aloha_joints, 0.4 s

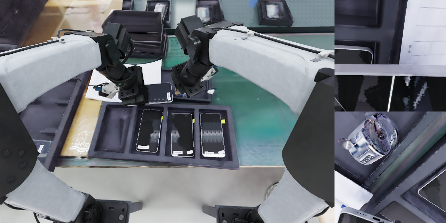R joints 26 110 89 -52 -10 83, 373 -14 110, 17 28 -95, -80 -52 -29, 11. L joints -10 103 76 -50 16 -108, 367 117 97, 17 -31 -94, 98 13 13, 76. Camera 50 2 551, 48 4 -88, 4 -100 -3
[-0.174, 1.804, 1.334, -0.869, 0.277, -1.890, 0.82, 0.456, 1.926, 1.553, -0.916, -0.179, 1.454, 0.12]

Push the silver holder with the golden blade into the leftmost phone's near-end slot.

[-0.174, 1.804, 1.334, -0.869, 0.277, -1.890, 0.65, 0.453, 1.969, 1.565, -0.924, -0.184, 1.454, 0.00]
